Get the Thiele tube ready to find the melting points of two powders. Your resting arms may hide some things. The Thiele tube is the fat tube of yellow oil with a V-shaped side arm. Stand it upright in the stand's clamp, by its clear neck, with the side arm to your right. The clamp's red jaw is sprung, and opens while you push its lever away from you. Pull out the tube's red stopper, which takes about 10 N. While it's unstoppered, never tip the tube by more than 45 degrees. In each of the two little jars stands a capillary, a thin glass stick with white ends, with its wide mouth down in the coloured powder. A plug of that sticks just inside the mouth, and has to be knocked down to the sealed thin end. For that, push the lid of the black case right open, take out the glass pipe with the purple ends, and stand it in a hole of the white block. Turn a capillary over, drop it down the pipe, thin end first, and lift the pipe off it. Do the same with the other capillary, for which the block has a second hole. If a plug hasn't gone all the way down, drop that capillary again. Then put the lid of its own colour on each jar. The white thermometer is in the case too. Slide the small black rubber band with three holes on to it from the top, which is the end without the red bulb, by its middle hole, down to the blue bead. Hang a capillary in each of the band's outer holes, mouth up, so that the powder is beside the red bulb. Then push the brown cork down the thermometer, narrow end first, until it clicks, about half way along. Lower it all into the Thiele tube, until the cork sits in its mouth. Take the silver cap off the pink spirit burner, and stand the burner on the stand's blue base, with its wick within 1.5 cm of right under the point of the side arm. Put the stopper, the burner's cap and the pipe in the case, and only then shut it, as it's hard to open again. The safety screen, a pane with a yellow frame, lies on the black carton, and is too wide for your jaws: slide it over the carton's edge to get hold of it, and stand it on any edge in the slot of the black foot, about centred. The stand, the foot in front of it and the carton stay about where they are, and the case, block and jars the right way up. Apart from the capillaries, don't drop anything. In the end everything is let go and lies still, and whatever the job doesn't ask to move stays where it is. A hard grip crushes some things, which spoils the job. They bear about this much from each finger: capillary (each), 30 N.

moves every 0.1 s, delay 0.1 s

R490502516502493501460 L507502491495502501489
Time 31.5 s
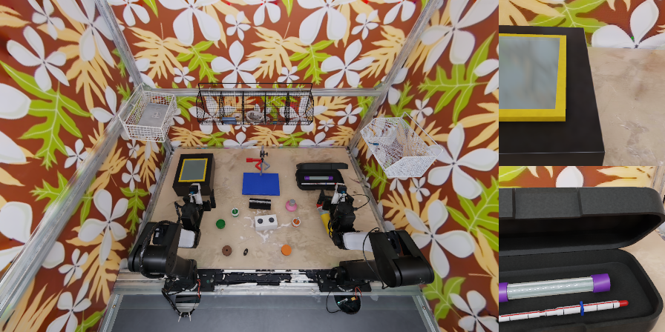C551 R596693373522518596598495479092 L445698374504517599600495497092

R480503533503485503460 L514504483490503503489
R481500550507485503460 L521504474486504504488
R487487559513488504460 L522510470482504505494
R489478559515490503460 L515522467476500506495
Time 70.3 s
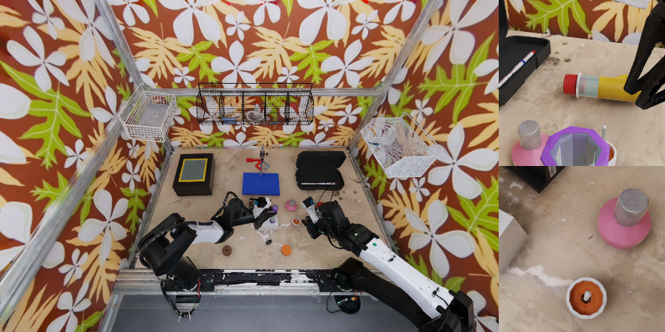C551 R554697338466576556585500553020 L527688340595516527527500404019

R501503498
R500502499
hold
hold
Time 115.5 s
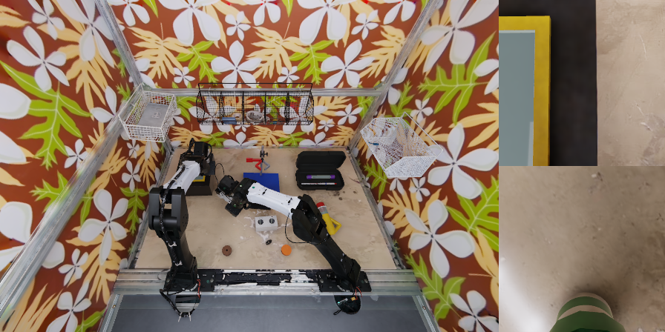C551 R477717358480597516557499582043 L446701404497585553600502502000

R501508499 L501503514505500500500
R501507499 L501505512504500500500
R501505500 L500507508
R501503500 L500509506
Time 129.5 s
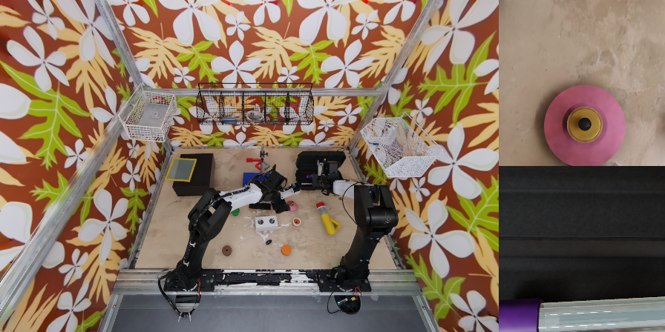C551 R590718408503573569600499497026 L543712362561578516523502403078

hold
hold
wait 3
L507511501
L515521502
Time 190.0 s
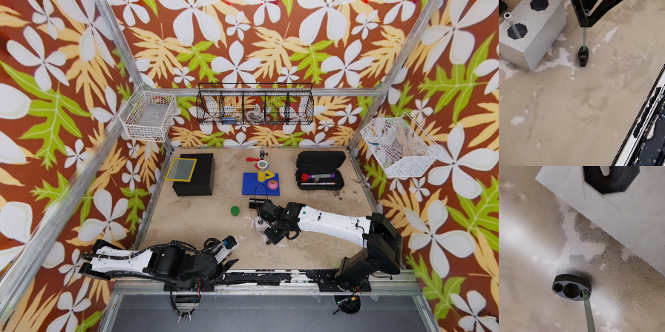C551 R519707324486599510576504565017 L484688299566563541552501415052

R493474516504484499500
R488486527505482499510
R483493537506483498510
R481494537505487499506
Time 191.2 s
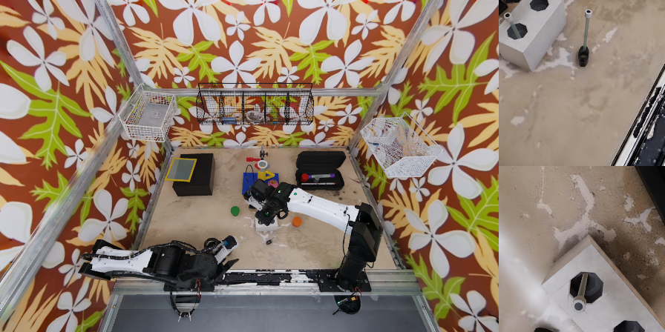C551 R509698340482597515560499580027 L484688299566563541552501415052

hold
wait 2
R499507502
R497514504
R496518505
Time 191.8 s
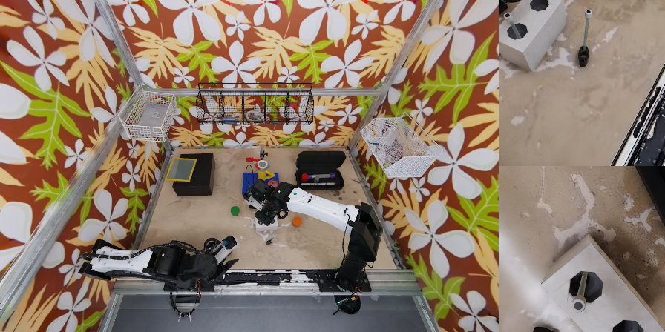C551 R509699340482597515559499580027 L484688299566563541552501415052

R495520504
R496520503
R496519503
R496519503
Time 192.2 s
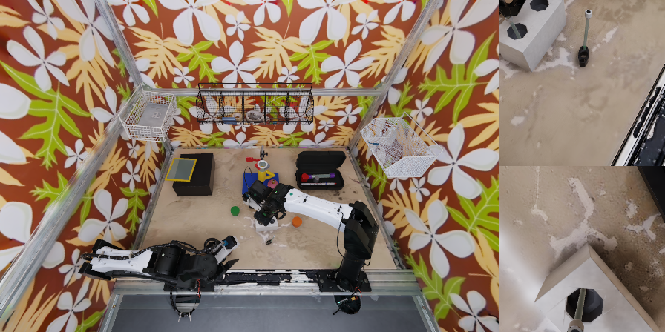C551 R508704341482597515559499580027 L484688299566563541552501415052

R497519503
R498515502
R499510501
R499506500
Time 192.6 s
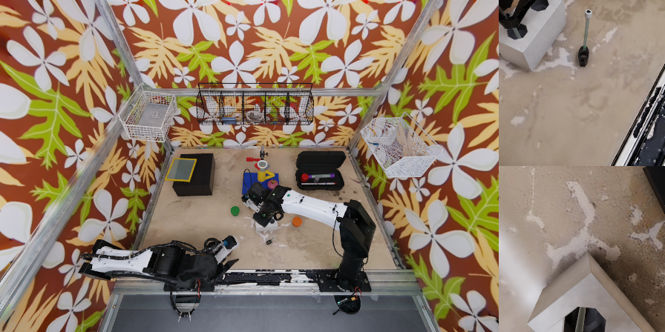C551 R507707342482597515559499580027 L484688299566563541552501415052

R500505500
R501504499
R500502500
hold
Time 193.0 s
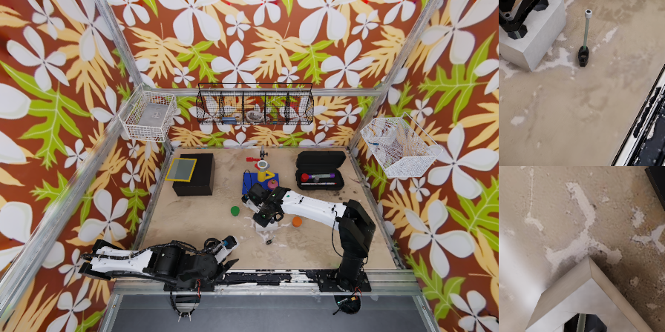C551 R507709342482597515559499580027 L484688299566563541552501415052

hold
hold
hold
R501500499500500500479
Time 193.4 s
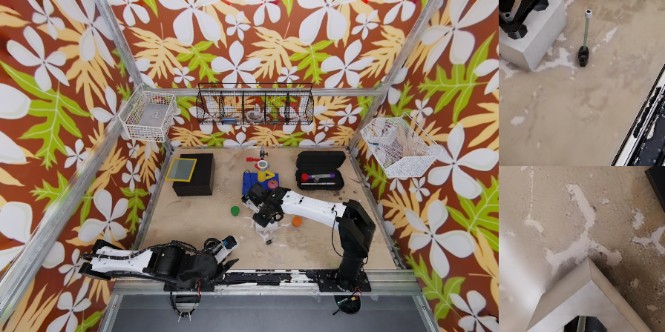C551 R507709342482597515559499580027 L484688299566563541552501415052

R501500499500500500479
R501500499500500500490
hold
hold
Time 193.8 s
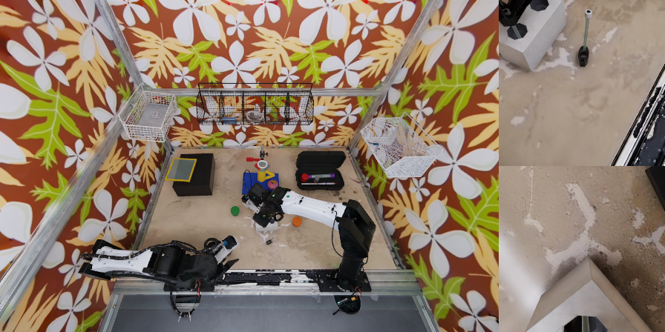C551 R507709342482597515559499580007 L484688299566563541552501415052

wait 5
R500493500
R499485500
R498479500
R498473500
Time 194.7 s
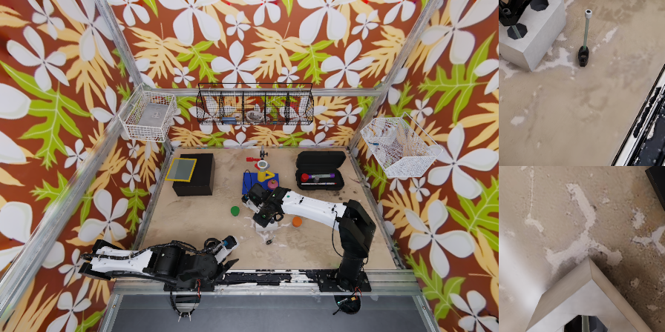C551 R507707342482597515559499580007 L484688299566563541552501415052

R498463500
R499456500
R501451500501505501500
R504452499501509500500
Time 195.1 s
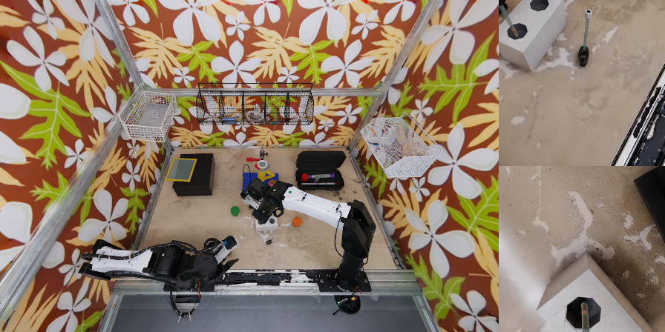C551 R506696343481597516561499580007 L484688299566563541552501415052

R511469490502517499500
R515482483503523499500
R518498463504523500500
R518507448505521501500
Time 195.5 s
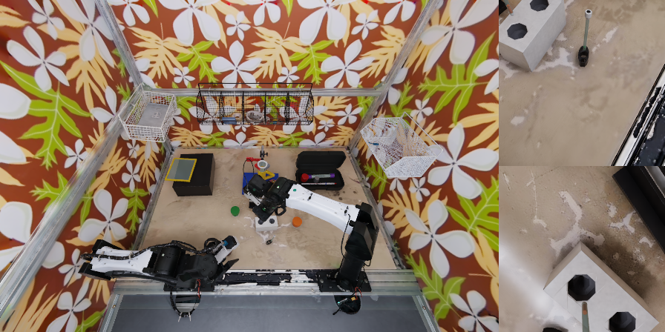C551 R510693339486597519572497570007 L484688299566563541552501415052

R513510449505515502500
R505506458506510504500
R498509480506508506500
R496514493505507505500
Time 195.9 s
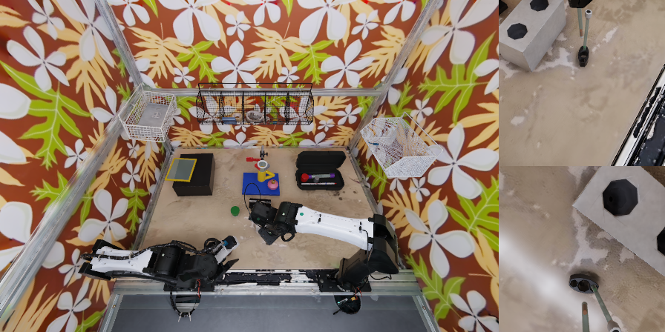C551 R515699321490597521577494564007 L484688299566563541552501415052

R494515502505506505500
R492513505505504505500
R490508505504503505500
R490505504504502505500
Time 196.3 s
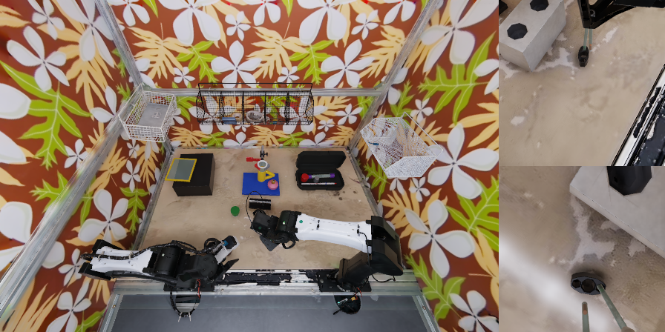C551 R517706321491597523579493561007 L484688299566563541552501415052

R490500504504501504500
R492499503503501503500
R493496503503501502500
R494496502503501502500
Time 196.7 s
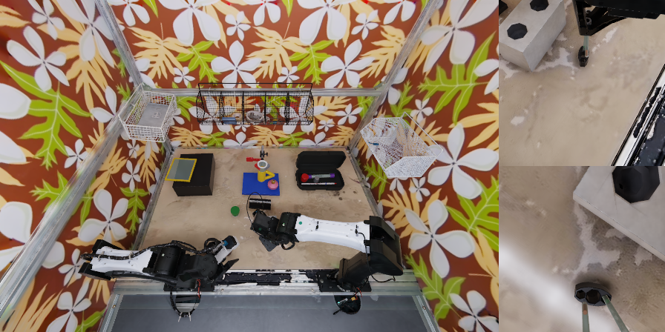C551 R515707321488596524580495560007 L484688299566563541552501415052

R495496502
R495496502
R496497501
R497497501
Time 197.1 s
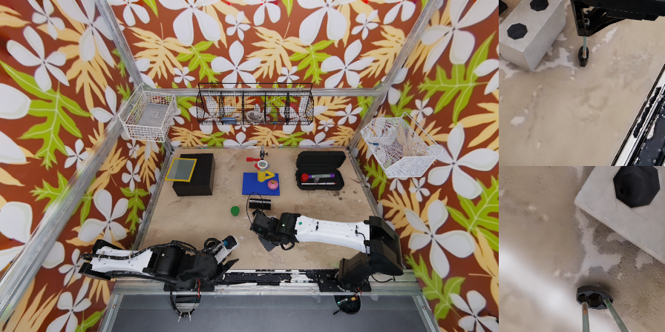C551 R515707321488596525580494560007 L484688299566563541552501415052

R497497501
R498498501
R498498501
R498498501
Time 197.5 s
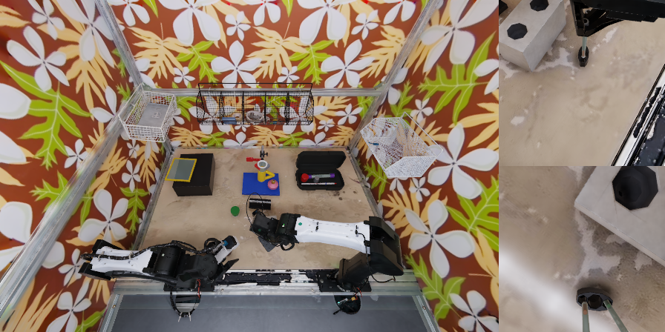C551 R514706322488596526580494559007 L484688299566563541552501415052

R498498501
R498498501
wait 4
R501503499
R501505499
R501505499
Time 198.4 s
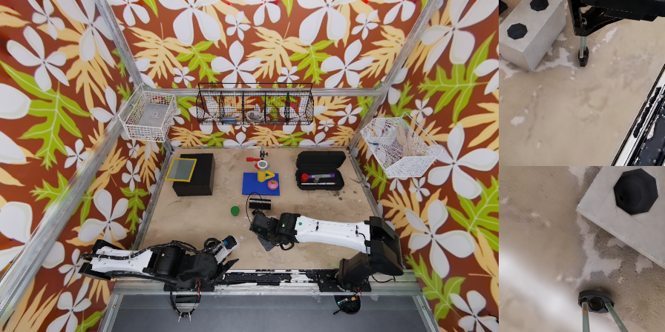C551 R514706322487595527580495559007 L484688299566563541552501415052

R502505498
R503506498
R503506498
R504506498
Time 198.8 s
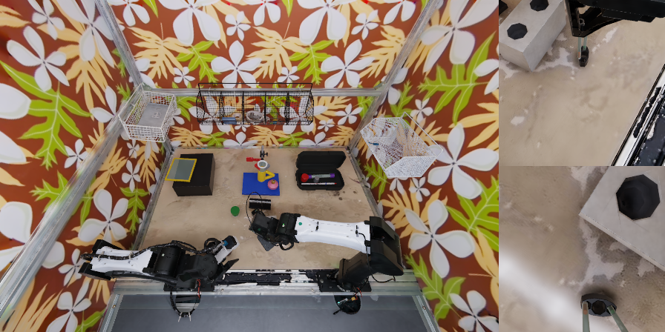C551 R513706322486595527581495559007 L484688299566563541552501415052

R504506497
R504506497
R503505498
R502503499
hold
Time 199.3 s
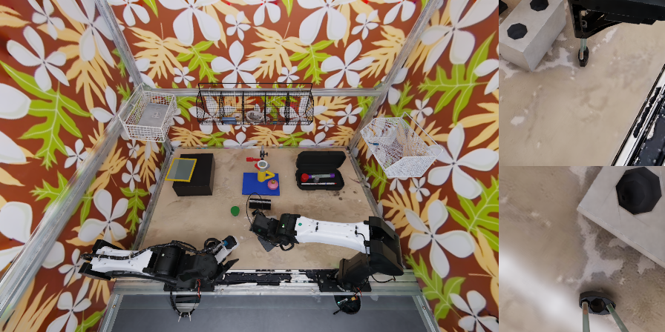C551 R514707322487595527580495559007 L484688299566563541552501415052

hold
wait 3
R500502500
R500504501500500499500
R500505501499500498500
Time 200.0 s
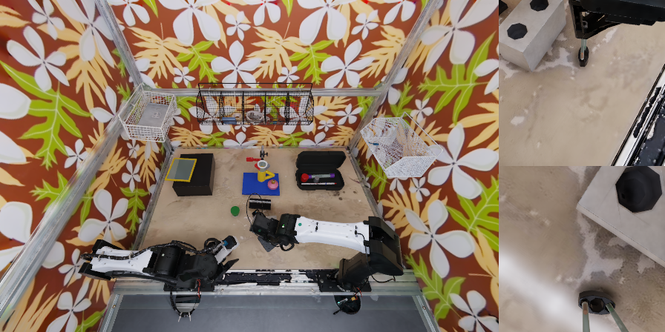C551 R514708322487596527580494559007 L484688299566563541552501415052

R500506501
R500503501
hold
hold
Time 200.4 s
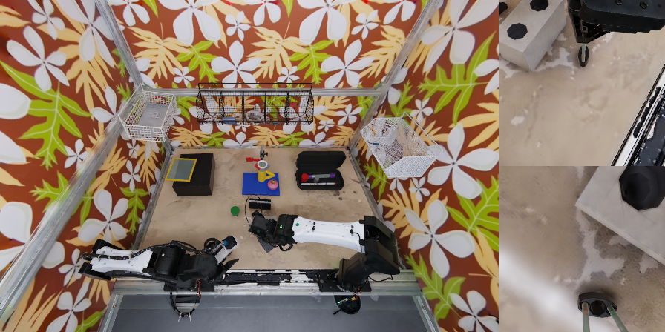C551 R514709322489596526580493559007 L484688299566563541552501415052

hold
R500499501500500500511
R500499501500500500511
R500499500500500500507
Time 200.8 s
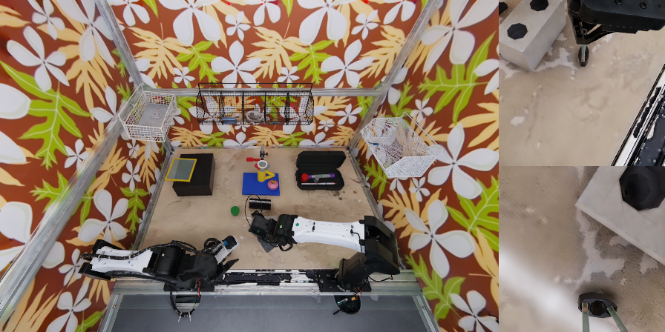C551 R514709322489596526580493559017 L484688299566563541552501415052

hold
hold
hold
R500487500500497499500 L502502493499507502500
R500475500499493499500 L503504486499513504500
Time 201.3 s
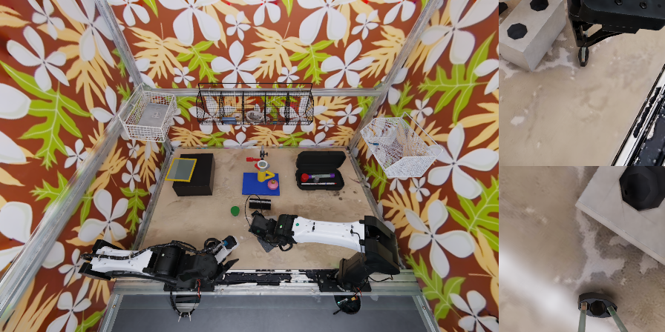C551 R514709322489596526580493560017 L484689298566563540552501414052

R507472505499486497500 L513511492499513503500
R514475509499481496500 L521517501500510501500
R534485522498478494500 L534528516500504499500
R546489533498476493500 L546533523500504497500
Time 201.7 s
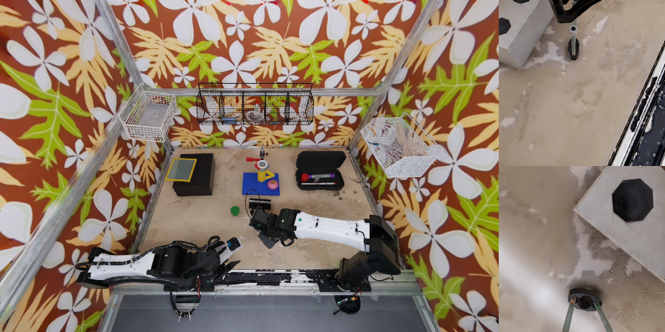C551 R517704325490597524571491569017 L487695300565566537547503412052

R556493543498475492500 L553532528501502494500
R562497545498474491500 L557526531502501490500
R563500544497473490500 L557514527503504487500
R562500544497472491500 L556505525504504485500
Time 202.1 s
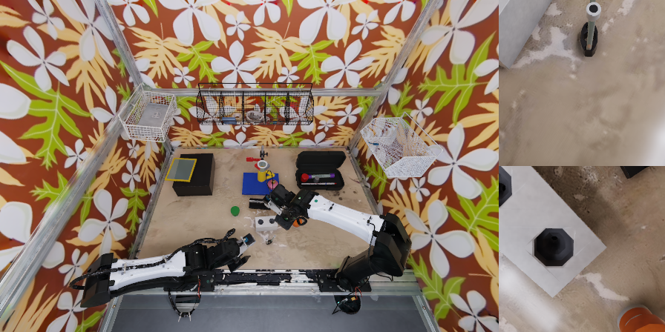C551 R537703343494598521560486579017 L498714309558573537550504413052

R561500543497472491500 L548497520504505485500
R558499545496472491500 L542492515505505486500
R555500548496472491500 L529489510504504488500
R555501548495473491500 L519488506503503491500
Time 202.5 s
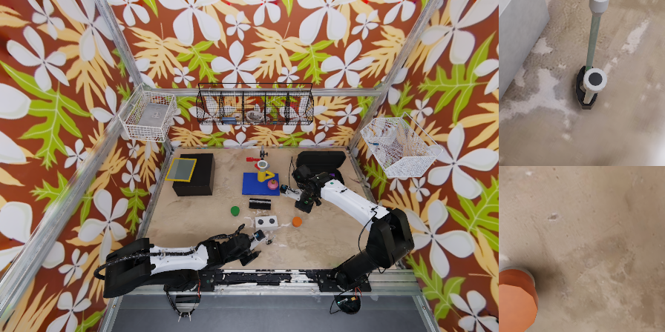C551 R561703362501598518541483589017 L508717313564567537548503412052

R557503547495473492506 L513487504502502493500
R557503546495474492506 L508491503501501495500
R557506545494475492500 L506493502501501497500
R556509545494476492500 L505494502500501497500
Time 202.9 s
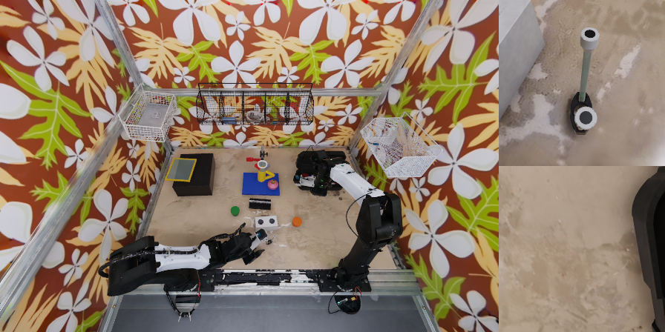C551 R579705377506598517525482595023 L510715314567565537547502412052

R554513543494479492500 L504496501
R552516540494482492500 L503497501
R543517532494486494500 L503497500
R535516526495490496500 L502498500
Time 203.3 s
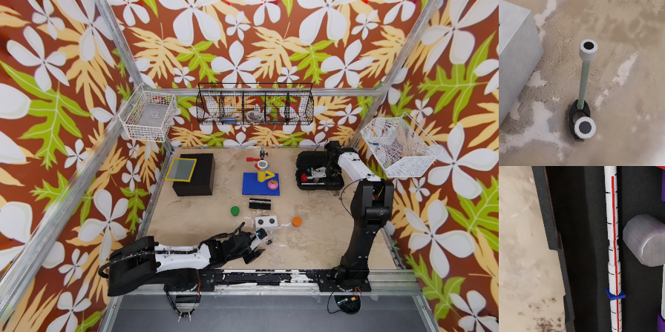C551 R597710393511598515510483598023 L511715314568564536546501411052

R521517513495493498500 L501499501
R512519505496495499500
R504514498496496500500
R501509498497497500500 L501499501
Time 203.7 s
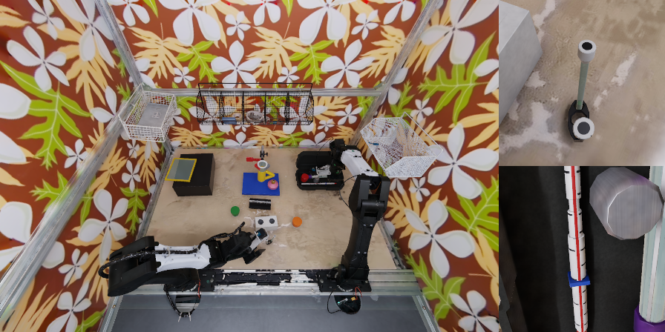C551 R603714397512598513505486599023 L511715314568564536546501411052

R501507497497498500500
R500506497
R500506497
R500506497
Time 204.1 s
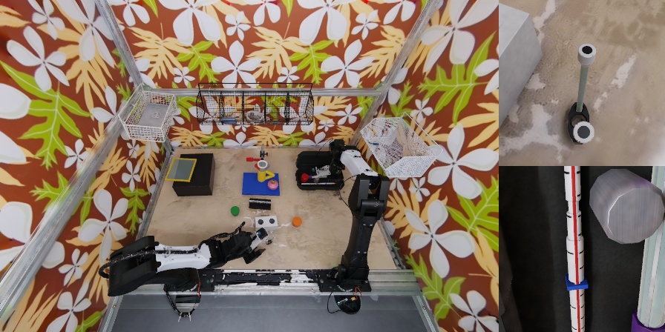C551 R603715397512598514504486599023 L511714314568564536546501411052

R500504497
R500502497
R500500498
R500499498
